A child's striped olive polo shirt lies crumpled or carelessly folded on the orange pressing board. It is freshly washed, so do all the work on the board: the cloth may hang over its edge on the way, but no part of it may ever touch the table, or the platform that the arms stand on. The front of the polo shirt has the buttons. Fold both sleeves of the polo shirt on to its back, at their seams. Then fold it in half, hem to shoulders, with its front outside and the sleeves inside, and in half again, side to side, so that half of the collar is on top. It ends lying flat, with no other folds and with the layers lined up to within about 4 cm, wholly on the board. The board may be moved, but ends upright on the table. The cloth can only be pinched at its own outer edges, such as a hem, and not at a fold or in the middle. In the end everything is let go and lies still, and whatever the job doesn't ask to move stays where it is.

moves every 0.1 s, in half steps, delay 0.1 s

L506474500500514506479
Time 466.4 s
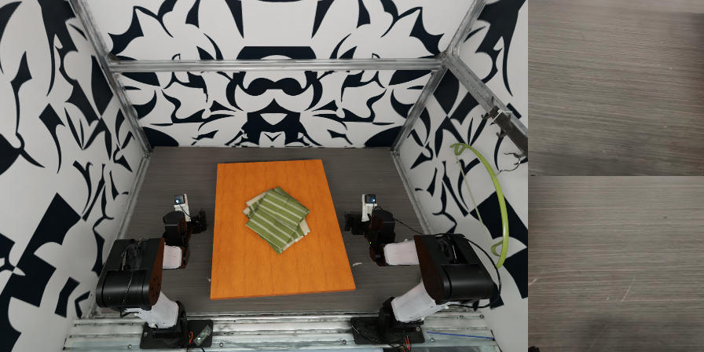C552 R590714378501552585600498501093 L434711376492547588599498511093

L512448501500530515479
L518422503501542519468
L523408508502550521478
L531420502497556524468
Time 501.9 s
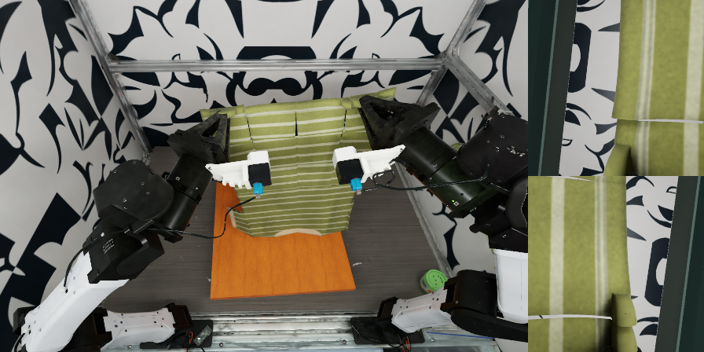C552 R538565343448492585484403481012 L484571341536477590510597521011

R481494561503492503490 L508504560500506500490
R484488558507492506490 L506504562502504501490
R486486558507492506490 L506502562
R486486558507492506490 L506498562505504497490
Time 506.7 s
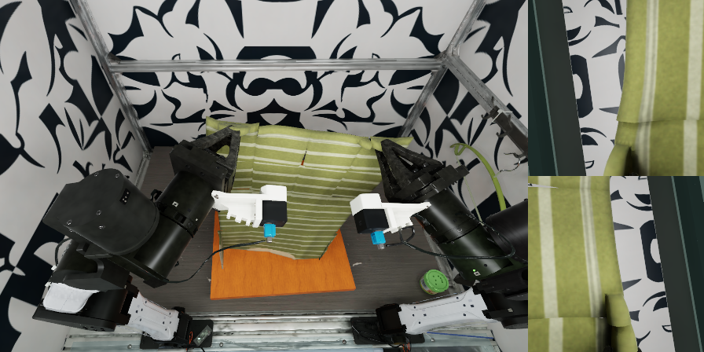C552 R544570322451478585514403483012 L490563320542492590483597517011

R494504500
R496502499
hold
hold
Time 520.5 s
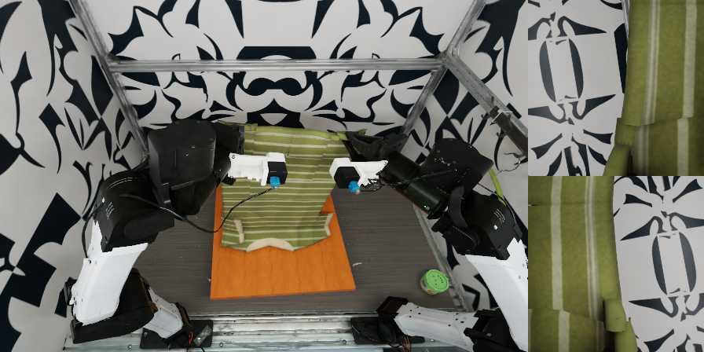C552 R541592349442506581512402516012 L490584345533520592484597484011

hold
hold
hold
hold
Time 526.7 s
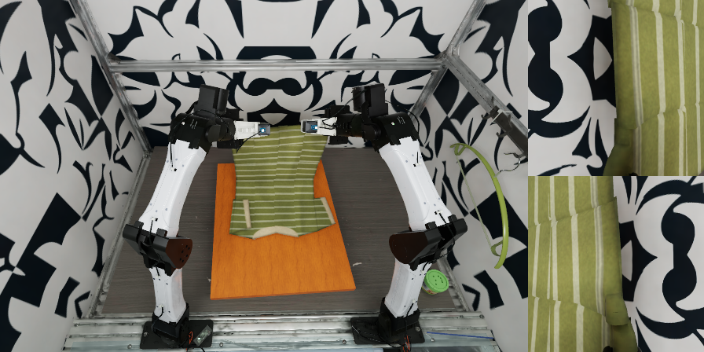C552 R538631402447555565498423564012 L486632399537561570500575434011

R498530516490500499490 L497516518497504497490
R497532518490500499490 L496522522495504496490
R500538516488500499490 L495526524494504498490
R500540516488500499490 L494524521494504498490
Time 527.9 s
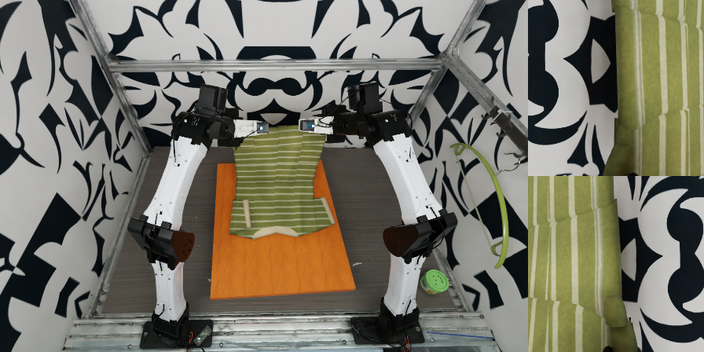C552 R538633406448556564497424565012 L486635403539562568501574433011

R499524504492498500490 L499508504
R498522501492498500490 L501506502
R498514499
hold
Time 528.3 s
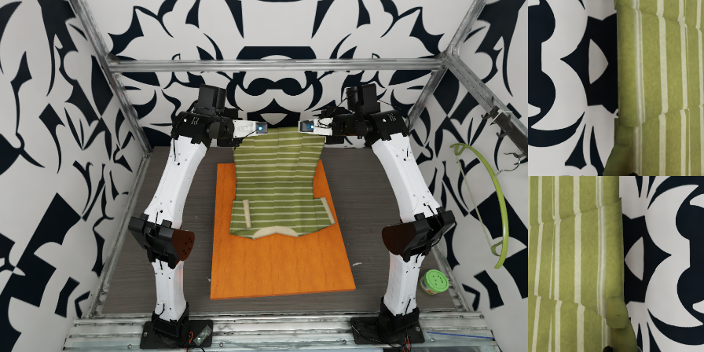C552 R538637406448560561497427568012 L486636404540563567500573432011

R501492496
R501490498
R501490498
R501490498
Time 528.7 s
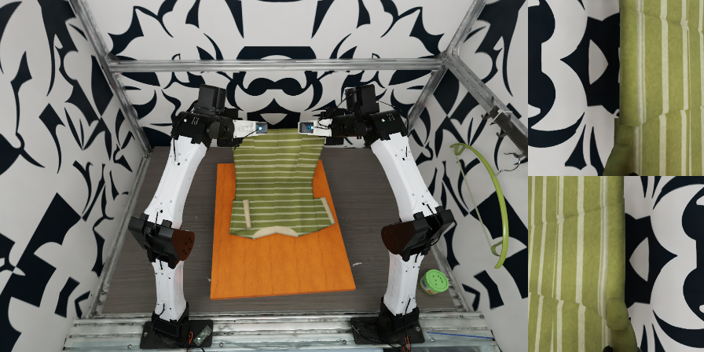C552 R538638406448560561497427569012 L486636404540563567500573432011

R501490498
R501490498
R501490498
R501490498
R501492498
R501496498
hold
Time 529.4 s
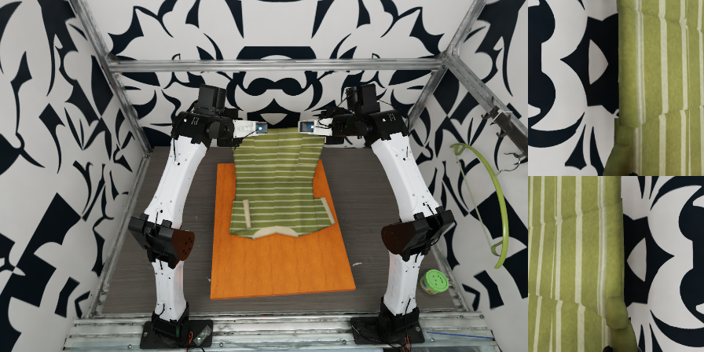C552 R538637406448559561497427568012 L486636404540563567500573432011

hold
R499514512 L497514512
R495530524498502499490 L497528526498500499490
R492544537 L496544536
R491554547496502499490 L498554543494502498490
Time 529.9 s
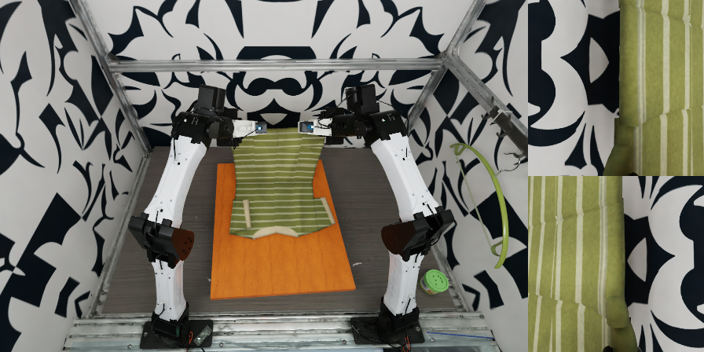C552 R537637407448559561497427568012 L484638406539562568501574432011

R489568555494502498490 L502562546494504500490
R488576557492502498490 L506566547494504500490
R489572553494504500490 L505562543494504500490
R487564548496504501490 L504558537494506498490
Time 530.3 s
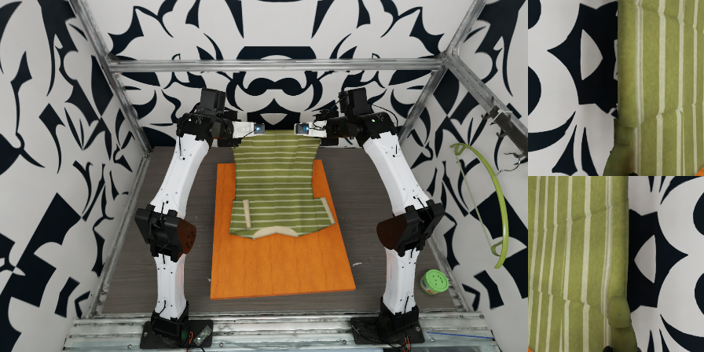C552 R536647413448562559496429571012 L484647413539565566501571430011

R487562538496504501490 L503556528492506498490
R486568534492504500490 L502560521492506500490
R489568509486502498490 L505556495485506500490
R491562489482502499490 L509550475484504500490
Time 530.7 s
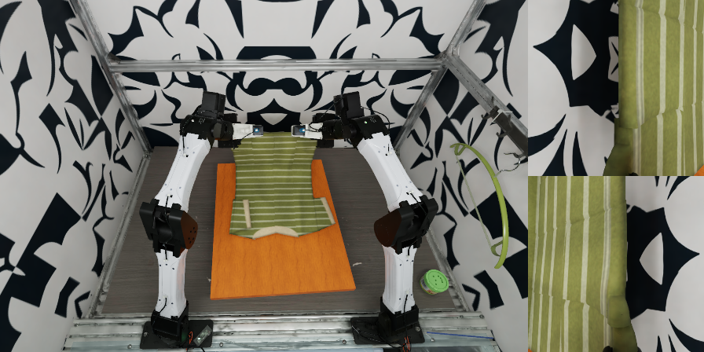C552 R535652416449563559498431572012 L483654416540566563500569427011

R493556467482502499490 L508542455482504499490
R495538451484502500490 L508528440484504500490
R493516442496502501490 L511502430495502496490
R489498443510500503490 L513486431507502496490
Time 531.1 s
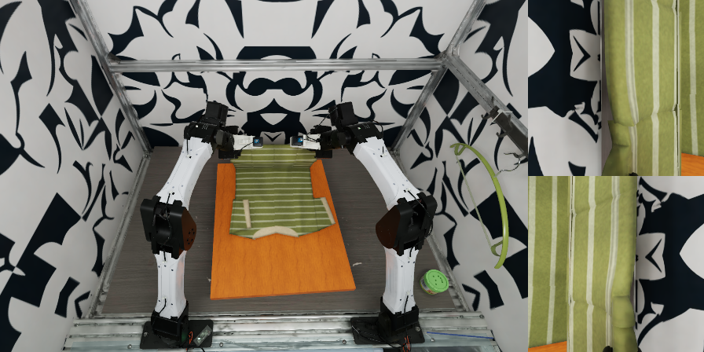C552 R536664410451571550497441581012 L482665410539575554499559419011

R488502447518500503490 L514490433514502494490
R489508457522502504490 L517496445520502495490
R490516468524502503490 L517504453522500496490
R489518472524502503490 L515508461524500496490
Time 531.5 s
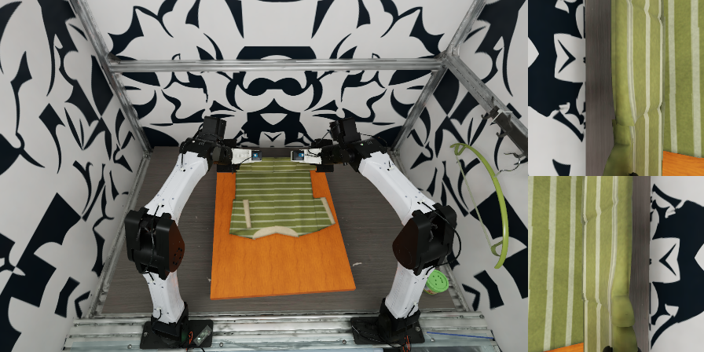C552 R536667400450569552497439579012 L482668400540573555498561421011

R490520476526502503490 L514510466526498497490
R489520480529504502490 L512512470528498497490
R490522483531504502490 L513514475530498498490
R490524485531504502490 L513516475530498498490
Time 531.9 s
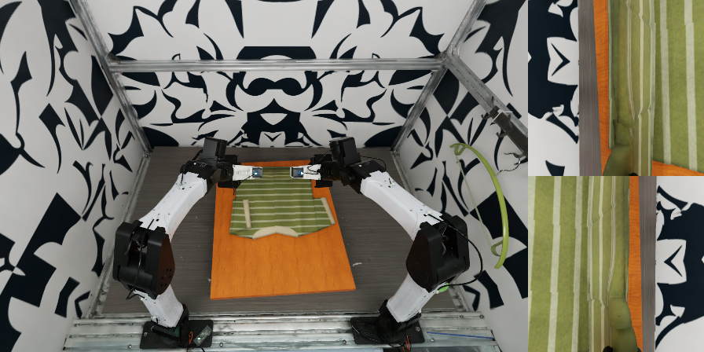C552 R535675392450565557497432574012 L483676392541568561498567426011

R489526487530504504490 L512516478530498498490
R491524487530504504490 L512516478530498498490
R490522493528502504490 L511514484528498497490
R490516497526502503490 L511510491526498497490
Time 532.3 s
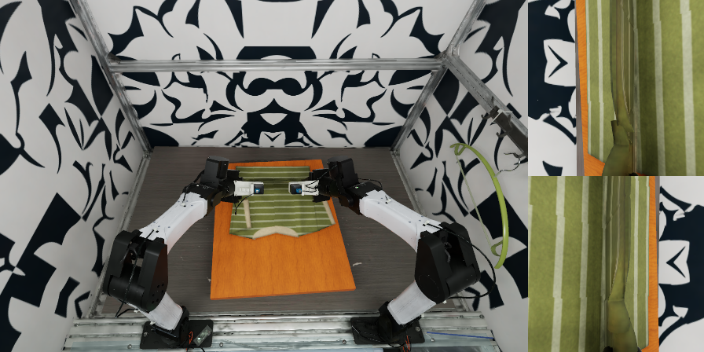C552 R535684387449560562497427568012 L484685387541563566497573432011

R491508502524502503490 L509502496524498496490
R493498504520502502490 L509492498519498497490
R493498502518502501490 L507492496515498498490
R493498502516502500490 L507494496513498499490
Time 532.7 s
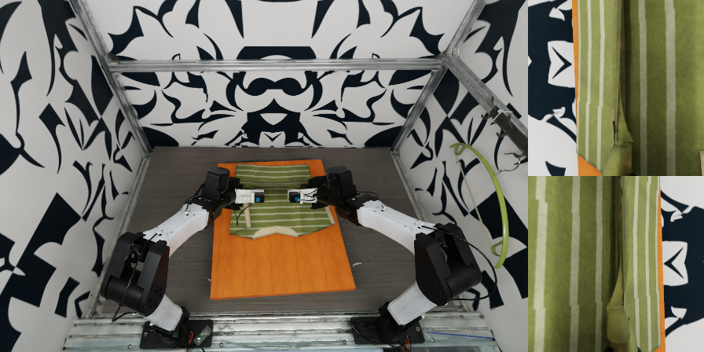C552 R534687387449555566498422563012 L485688387541557571498578438011

R495508496513502499490 L507500491511498499490
R495510496513502499490 L505504489511498499490
R497512495511502499490 L505506489508498500490
R497512495511500499490 L505506489508498500490
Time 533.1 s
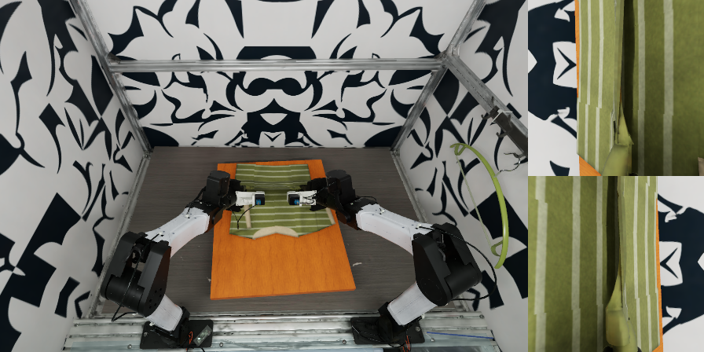C552 R534689387449552568499420560012 L485690386541555573499580440011

R497510497511500499490 L507502491508498500490
R496506499509500498521 L505498491506500500521
R496502499507500498521 L504496493504500499521
R496502499505500497517 L504494493504500499517
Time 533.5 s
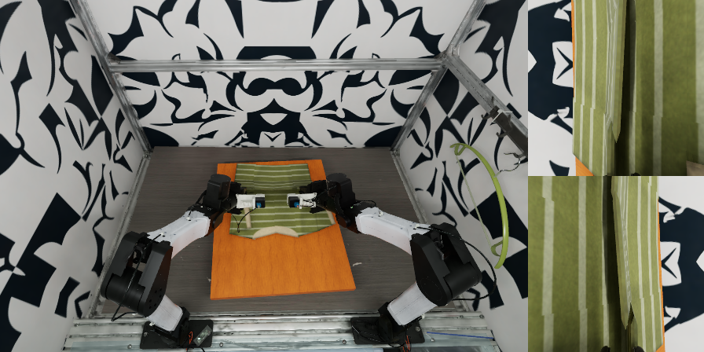C552 R534690387449550569500419559030 L485691386541554574499581442031

R496504499 L504496493
R496504499 L503496490
R497506497 L504496493
R499506498 L504492495
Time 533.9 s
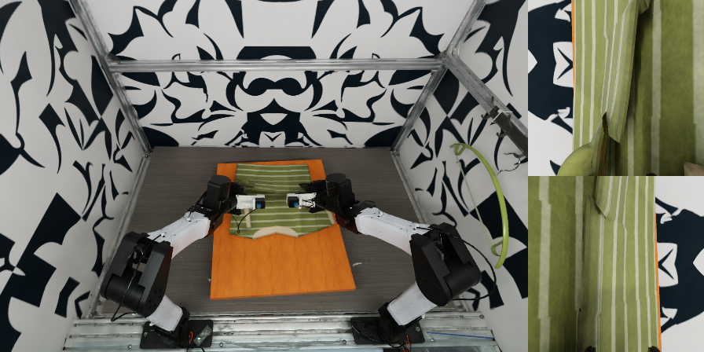C552 R533689387449550570499418557031 L486691385541553574499581442031

R501506498 L502494499
hold
hold
hold
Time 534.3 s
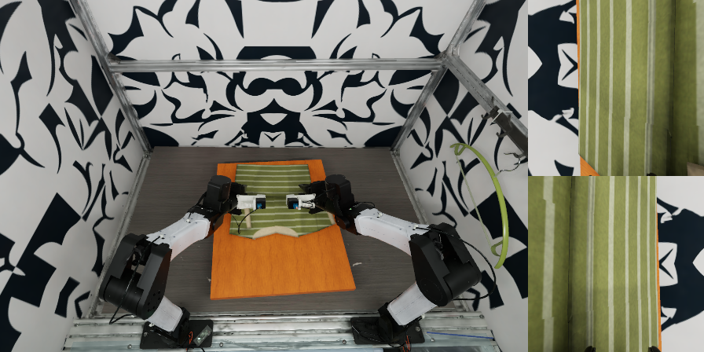C552 R533690386449550571498418557031 L486690385541552575499582443031

hold
hold
hold
hold
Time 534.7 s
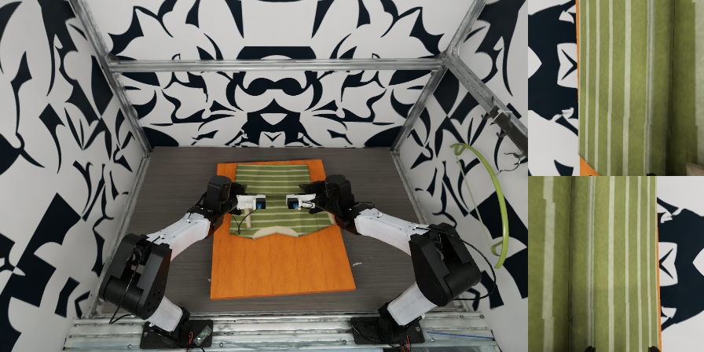C552 R533690386449550571498418557031 L486690385541552575499582443031

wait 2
R506494493 L494474490
R512486487 L489446480
R516478481 L483422470498500499500
R520470481497506503500 L484422475488500499500
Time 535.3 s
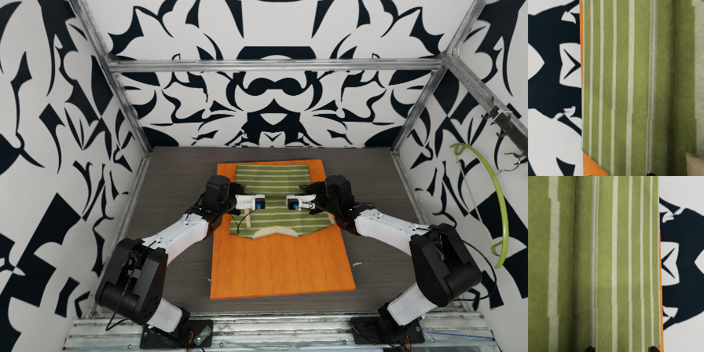C552 R534690385450550570498418557031 L485684382541552575499583444031

R522470479495512505500 L486436482478502498500
R526484482490520507500 L495480488459504497500
R528496487483528510500 L497518489445506497500
R526502489480534513500 L500544494435506496500
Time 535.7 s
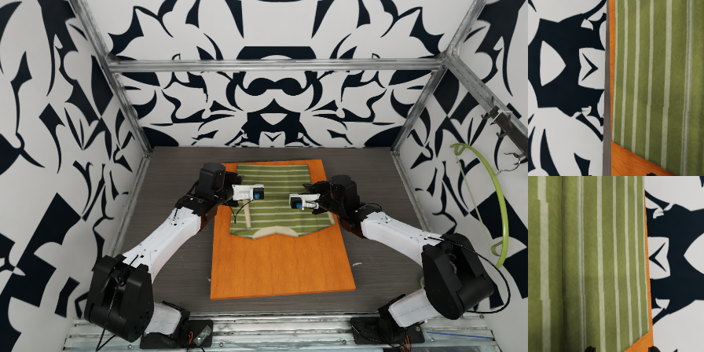C552 R536685383452549573503418557031 L485672382543554573501580440031

R524502488479536515500 L502560492429506495500
R526496489479536515500 L503560488427506492500
R527494491481538516500 L502552484428508490500
R529492492481538516500 L505544483430508491495
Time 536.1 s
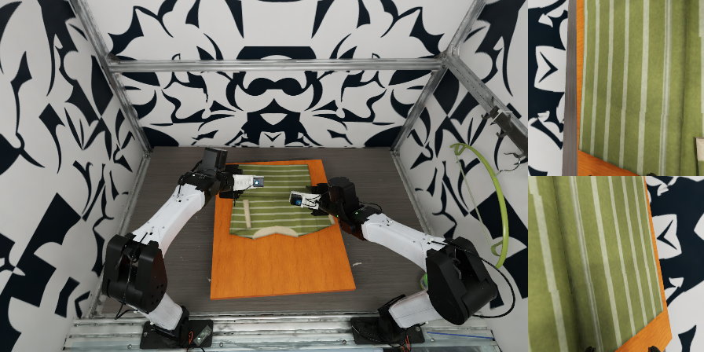C552 R539686382461554575517424563031 L486677385546572552501558418031

R527488493481538516500 L503542480430508489495
R526482495483540516496 L505544476428508488495
R523476498484540519500 L503544474427508488500
R523474498486540519500 L503540474428506488500
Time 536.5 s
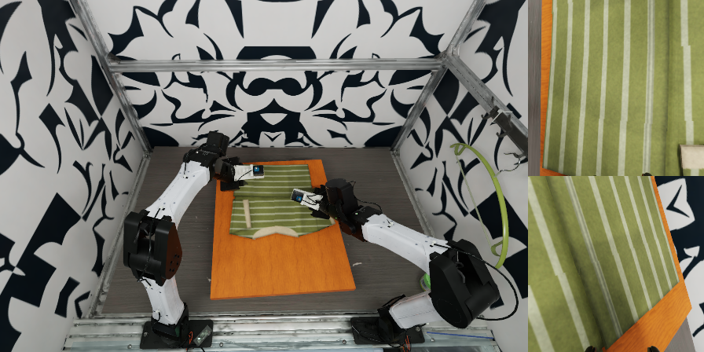C552 R541688380469559575530431566029 L487679387549580533501538407026

R524474496484542519500 L502536469432506489500
R527476493484544520500 L502530463443506490500
R527476491482548520500 L501524461451506490500
R532482488480552521500 L498518462462504494500
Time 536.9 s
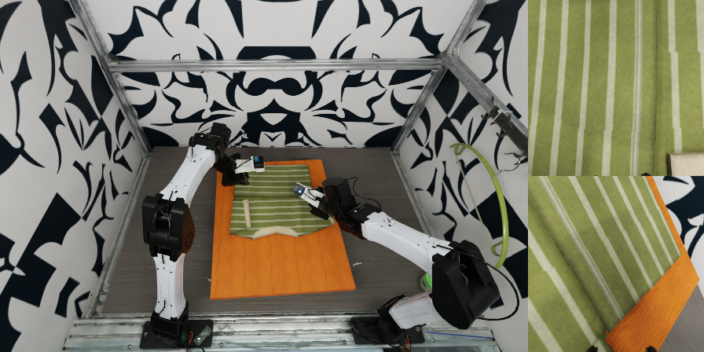C552 R544687379480563575549440564028 L488683388552585511501512401025

R533482486480554521500 L498514470471504494500
R533488484478554521500 L496512476475504493500
R536494483476556520500 L497512482477504494500
R536498483476556520500 L496514484479502494500
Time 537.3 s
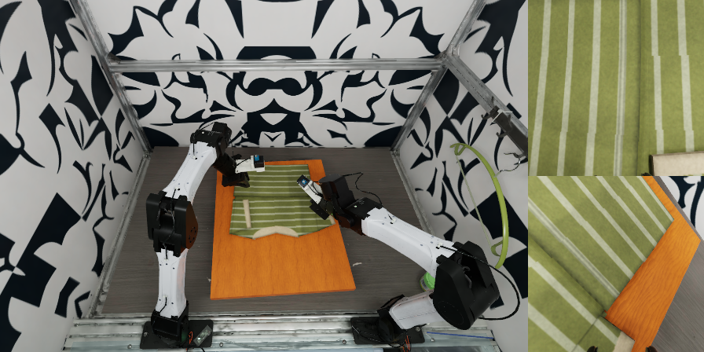C552 R548685377490569572568452555028 L488683387553585506501506400025

R534504482474556520500 L496516484479502494500
R535508479472556519500 L496514484479502494500
R535506479472556517500 L497512489479502492500
R535506479472556517500 L497514489481502495500
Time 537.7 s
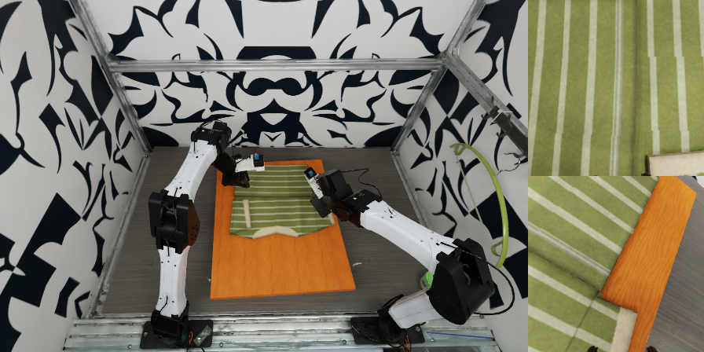C552 R551685376499576565584466542028 L488684387554584501501501400025

R537508479472556517500 L501512488485502496500
R534516482478546513500 L506514487488504497500
R530520488483534508500 L509516490492504498500
R527522493489524503500 L508522492492504498500
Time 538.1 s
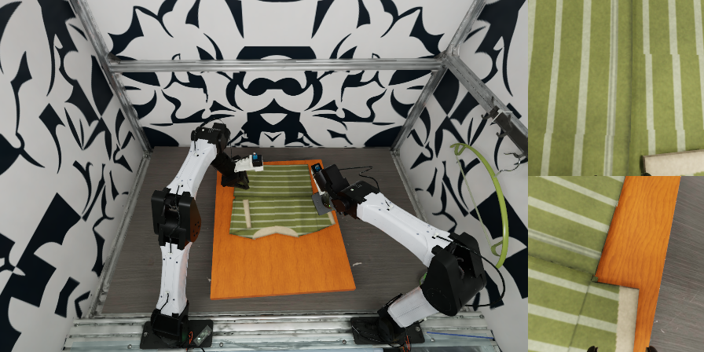C552 R553687374505583556593476527028 L488686386555583497500496400025

R521520498491518502500 L510526493492502498500
R519520499491516502500 L510530493492502498500
R519522499491516502500 L512532493492502498500
R517522499491514502500 L511528497
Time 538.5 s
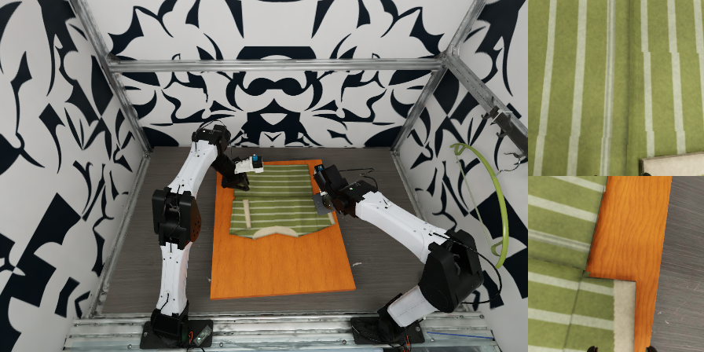C552 R554689374507584554595478522028 L488688386555583495500494400025

R515516498494510500500 L511520497
R513512497494508500500 L509518496
R512510495494506500500 L509514496
R512510495494506500500 L508514494
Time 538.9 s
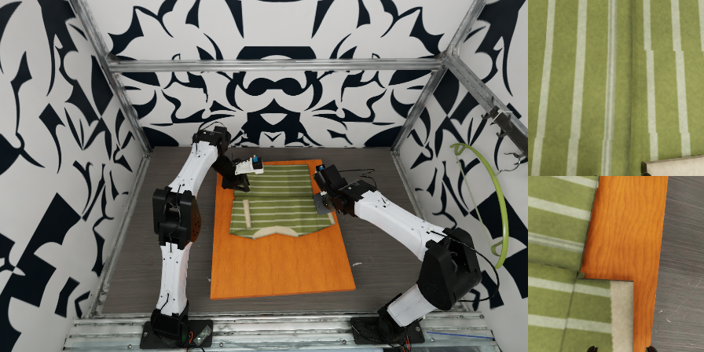C552 R555690374508584553596479520028 L488689386555583496500495400025

R511510497494506498500 L508514494
R512510495494506498500 L508514494
R510508494494504498500 L507512496
R507504496 L507508496
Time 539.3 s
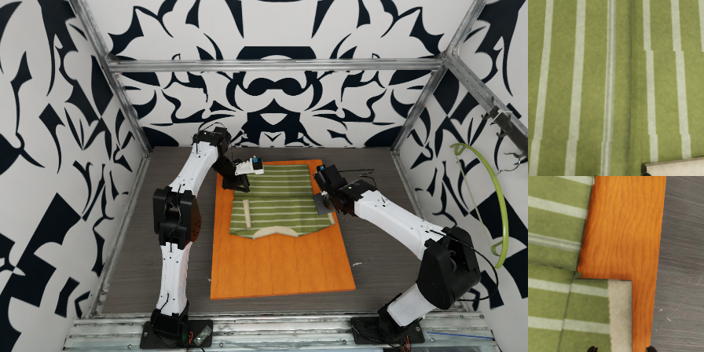C552 R556691374509585552596479518028 L488690386556583494500493400025

R505500497 L505504495
L503500497
hold
R498496501
